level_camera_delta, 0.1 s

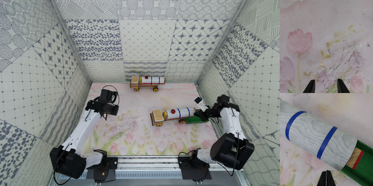R 401 721 391, -41 83 38, 78 10 61, 0. L -174 690 408, 14 88 46, 96 -1 -27, 33. Camera 894, 0 78 63, 100 0 0

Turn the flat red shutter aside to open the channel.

R516508501504510504500 L500500500500500500501
